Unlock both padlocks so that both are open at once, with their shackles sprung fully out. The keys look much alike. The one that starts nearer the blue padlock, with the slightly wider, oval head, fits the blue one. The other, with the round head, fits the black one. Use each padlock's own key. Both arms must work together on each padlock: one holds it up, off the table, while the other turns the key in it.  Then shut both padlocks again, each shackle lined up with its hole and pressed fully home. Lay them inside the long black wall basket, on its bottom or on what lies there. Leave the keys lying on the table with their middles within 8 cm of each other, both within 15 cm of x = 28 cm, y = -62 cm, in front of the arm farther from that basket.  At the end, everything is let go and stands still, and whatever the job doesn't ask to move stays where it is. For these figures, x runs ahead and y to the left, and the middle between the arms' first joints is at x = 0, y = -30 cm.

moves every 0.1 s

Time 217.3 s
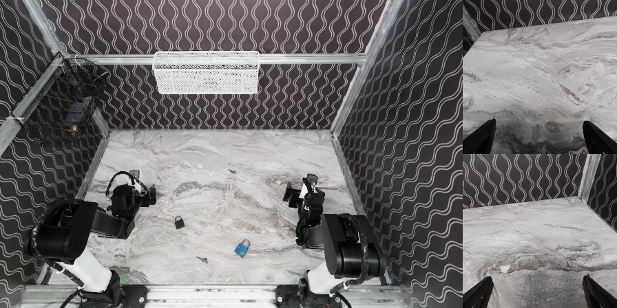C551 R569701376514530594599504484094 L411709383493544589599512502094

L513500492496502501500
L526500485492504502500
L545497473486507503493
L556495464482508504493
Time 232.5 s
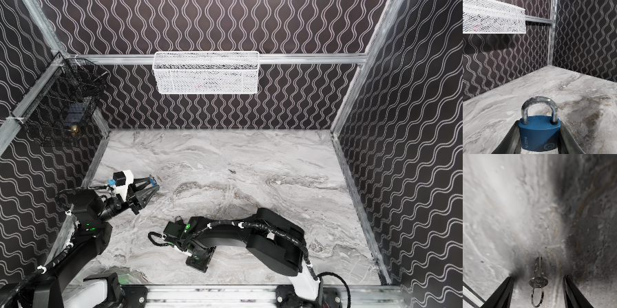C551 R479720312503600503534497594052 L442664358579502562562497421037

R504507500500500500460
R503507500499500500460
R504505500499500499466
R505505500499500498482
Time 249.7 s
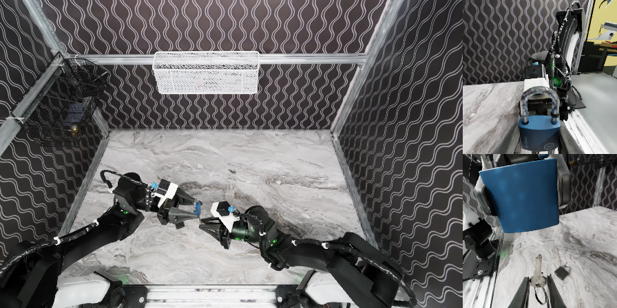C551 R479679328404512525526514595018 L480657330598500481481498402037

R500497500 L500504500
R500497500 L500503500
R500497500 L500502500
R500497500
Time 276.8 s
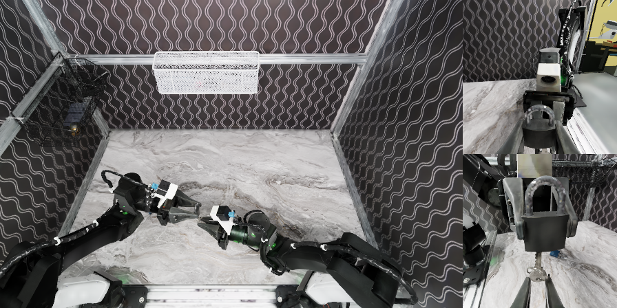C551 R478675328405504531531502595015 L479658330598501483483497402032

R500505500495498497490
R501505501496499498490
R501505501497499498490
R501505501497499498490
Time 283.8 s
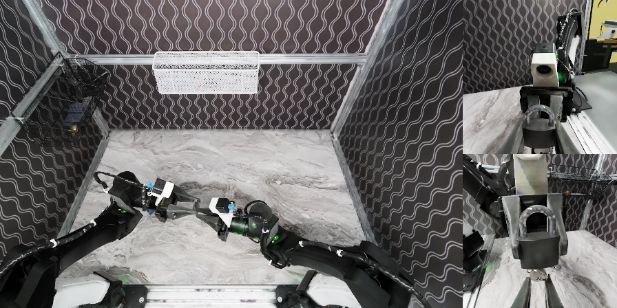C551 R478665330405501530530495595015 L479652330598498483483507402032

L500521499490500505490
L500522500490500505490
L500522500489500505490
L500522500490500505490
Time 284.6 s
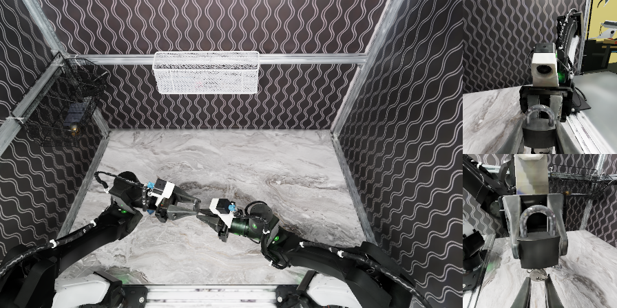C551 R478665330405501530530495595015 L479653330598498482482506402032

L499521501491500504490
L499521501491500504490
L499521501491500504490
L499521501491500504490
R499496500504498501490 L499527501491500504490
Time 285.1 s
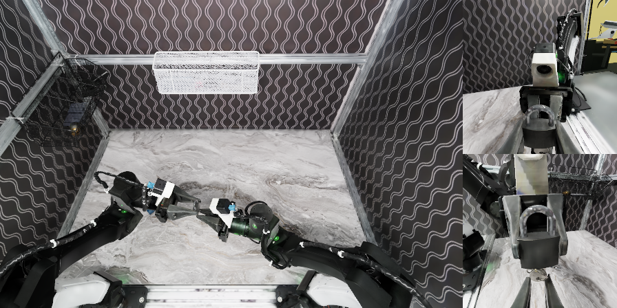C551 R478665330405501530530494595015 L480652330598498482482507402032

R499492501507497501490 L499534501491500504490
R499489500508500501490 L499540501490500505490
R498485500508503502490 L499545500489500505490
R497481499507499503490 L498548500488500506490
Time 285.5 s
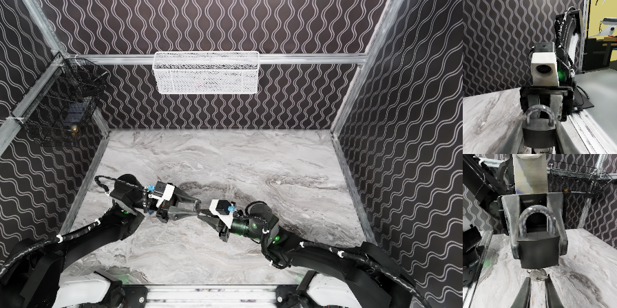C551 R478667330405504531531491595015 L480655330598497482482511402032

R498476500507496505490 L498550499487500506490
R498472500507498506490 L498550499487500506490
R496468499508501508490 L498552498486500506490
R496463498509498510490 L497548498486500507490
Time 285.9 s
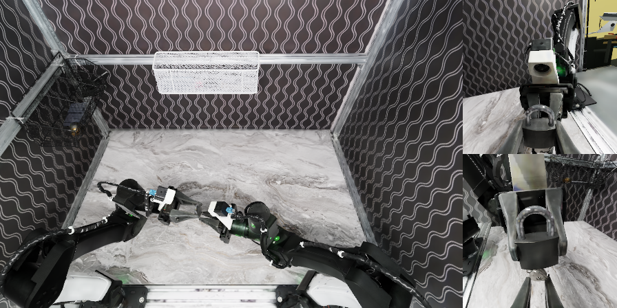C551 R479672331406511532532491594015 L480659330598496482482514403032

R496458499509495512490 L497542498485499507490
R496453499510497514490 L497538497484499508490
R494452497511499514490 L497539498483499508490
R494452497511497514490 L497539498483500508490
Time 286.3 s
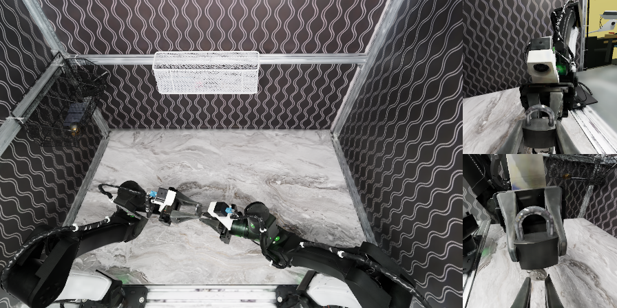C551 R479673331406512533532491594015 L480660330598496482483515403032

R495452499511494515490 L497539498483500508490
R495452498510494515490 L497538498483500508490
R494452497510494515490 L497537497483500508490
R494452497510494515490 L497537497483500509490
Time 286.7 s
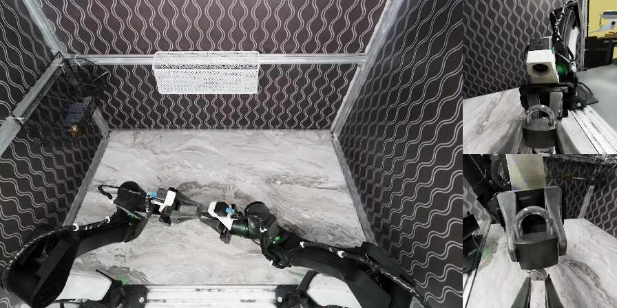C551 R479673331406512532531491595015 L480660330598496482483516403032

R494452497510494514490 L497538498482500509490
R494452497510494514490 L497539498482500509490
R493452497510495514490 L497539498482500509490
R493452498511495514490 L497539498482500509490
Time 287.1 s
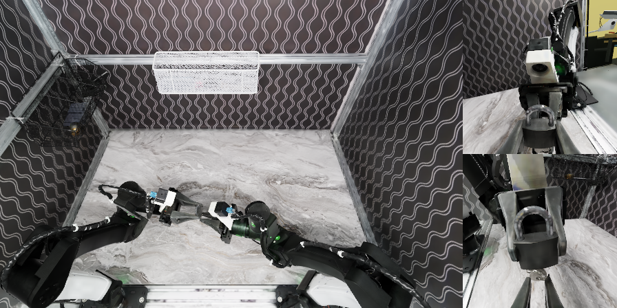C551 R480673331406512530530492595015 L480660330598496482483516403032

R493452498511496514490 L497539498482500509490
R494453499511497514490 L497539498482501509490
R495454499511498515490 L497540497482501509490
R496456499511498515490 L497541497482501509490
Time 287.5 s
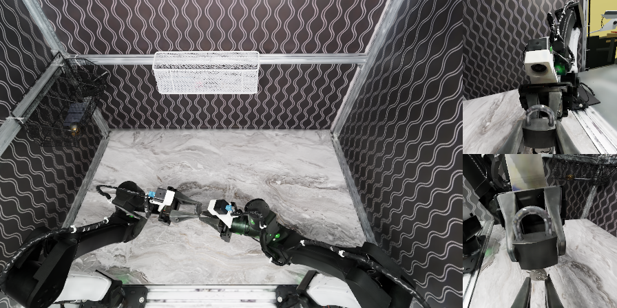C551 R479671331405513529529492595015 L480659330598495483484517403032

R496458498511498515490 L497541497481501509490
R496458498511498515490 L498542497481501509490
R497459498511499514490 L498542496481501509490
R497460498512499514490 L498543496481502509490
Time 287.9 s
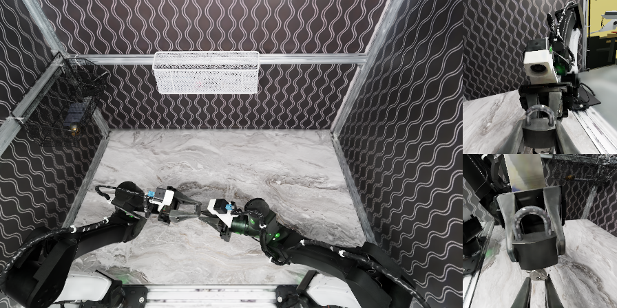C551 R479671331405512529529493596015 L480658330598495483485518403032

R497460498512499514490 L498543496481502510490
R497461498512499514490 L498544496481502510490
R498461498512499514490 L498544496481502510490
R498461498512500514490 L498544496478502510490
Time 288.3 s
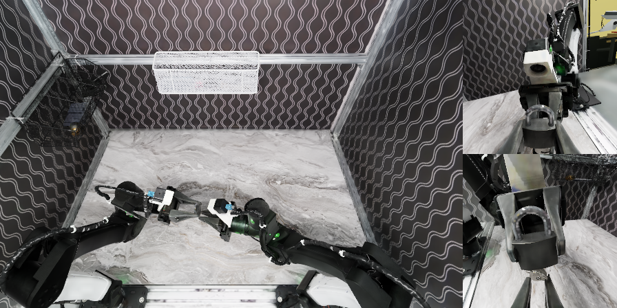C551 R479671331405512529529493596014 L479658331598495483485518403032

R499462498512502514490 L498544497475502511490
R499462498512498514490 L499544497472502511490
R499462498512494514490 L499544497470502512490
R499462498513494514490 L499544498468502512490
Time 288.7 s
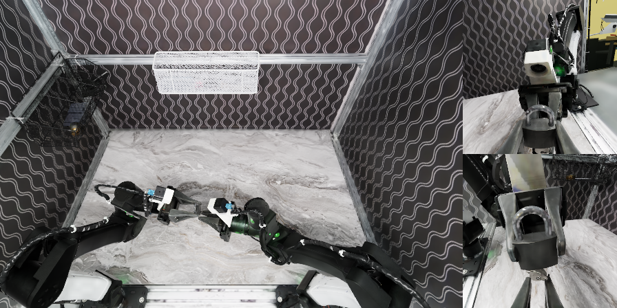C551 R479670331405512528527496596014 L479658331598494483484514402032

R499462498514495514490 L499545498467502513490
R499463498515505513490 L499546497469502512490
R500464499516513512490 L499547497471502512490
R500464499516513512490 L499547497472502512490
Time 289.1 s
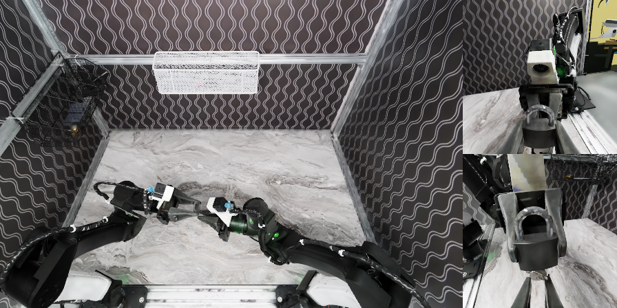C551 R478670331406513531531496595014 L479658331598494483484509402032

R503465499516510512490 L501547496474502511490
R504465498516497513490 L502547496474502511490
R503465498515487514490 L502547495474502511490
R503465497515487514490 L501547495474502511490
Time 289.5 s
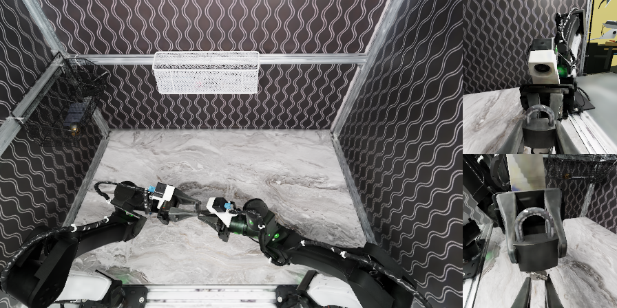C551 R478670331405513530530497595014 L479658331599494484484507401032

R500464496516490514490 L500546495475502511490
R500463496517499514490 L499545494476503511490
R500463496517505513490 L499545494476503511490
R500463497517505513490 L498545494476503511490
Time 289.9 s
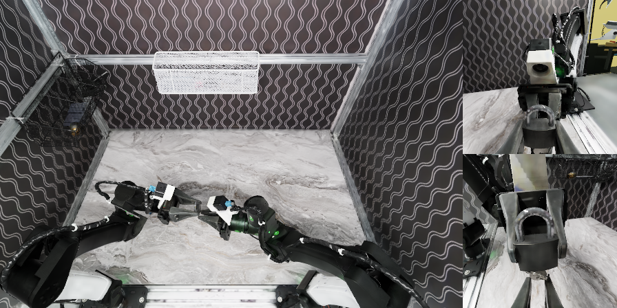C551 R478670331405513528528498596014 L479658332599494484484506401032

R501463497517504513490 L499545494476502511490
R502464496517502513490 L500545494476502511490
R502464496517502513490 L501546494476502511490
R503464496517502513490 L501546494476502511490
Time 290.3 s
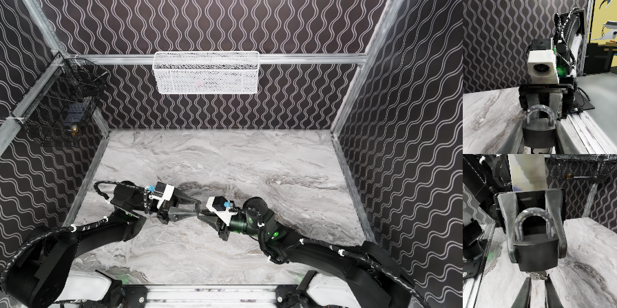C551 R478670331405513529529497596014 L479658332599494484484506401032

R503464497517501513490 L501546495476502511490
R503464496516501513490 L501546494476502511490
R503464496516501513490 L501546494476502511490
R505464496517505513490 L501546494476503511490
R507465496517509512490 L501546494476503511490
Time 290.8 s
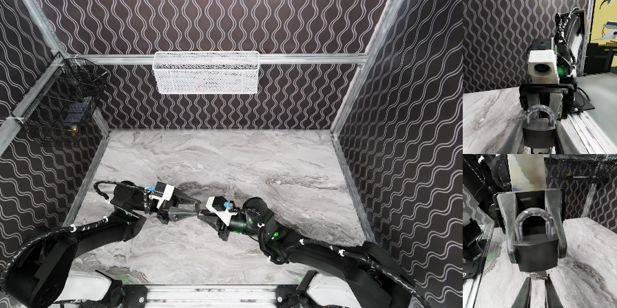C551 R478670331406513531531497595014 L479658332599494484485506401032

R507465496517509512490 L501546494476503511490
R507465496517506513490 L501546494476503511490
R506465496516495514490 L501547495476502511490
R506465496516486515490 L501547495476502511490
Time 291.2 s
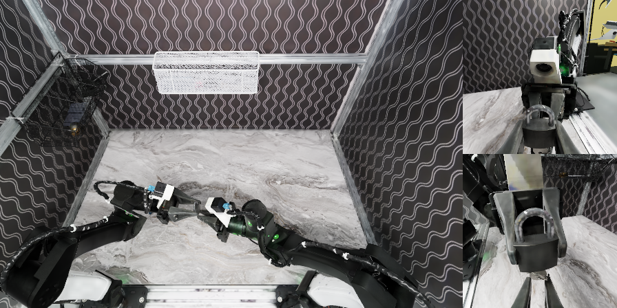C551 R478670331407514533533496594014 L479657331598494484484507401032

R505465495516486515490 L501547495476502511490
R502465495517490515490 L499547496476502511490
R500500500500500500500 L500500500500500500490
R500500500500500500500 L500500500
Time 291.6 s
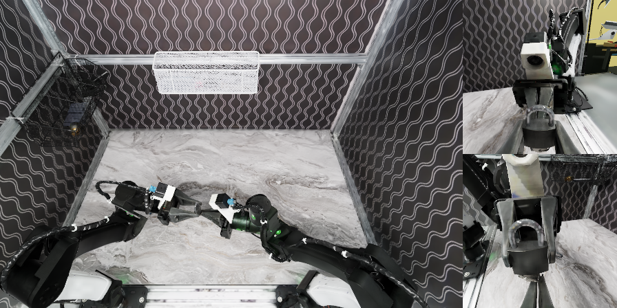C551 R479667332405511528528498596002 L479657331598494483483507402032

R501501501 L500504502
R504508499 L501512500493500503490
R506514499 L501518500491501504490
R506515499 L500518500491501504490
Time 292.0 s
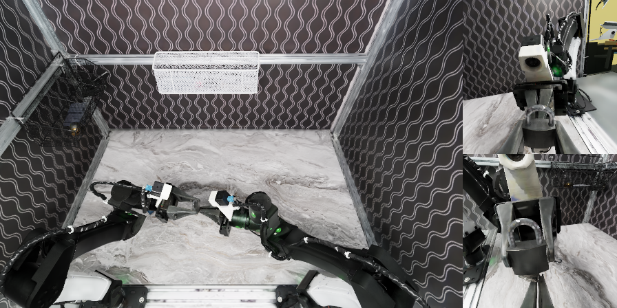C551 R479664333404509527527498596002 L479654331598493483484511402032

R506516499499501497498 L500518501491501505490
R506517499499501497498 L500517501491501505490
R506517499499502497498 L500517501491501505490
R505518500499502497498 L500518501491500504490
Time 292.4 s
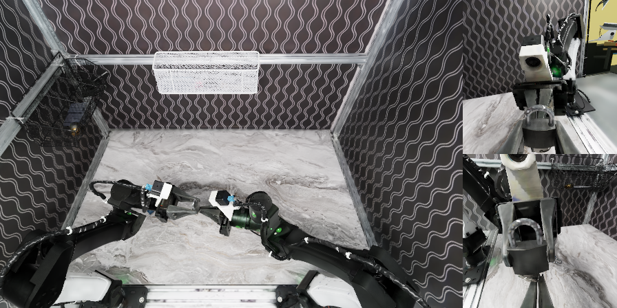C551 R479664332404509527527497596002 L479653331598493483483510402032

R505518500499502497498 L500518501492500504490
R505519500498502497498 L500519501492500504490
R505518500498502497498 L499519501492500504490
R504518501498502496498 L499518502492500504490
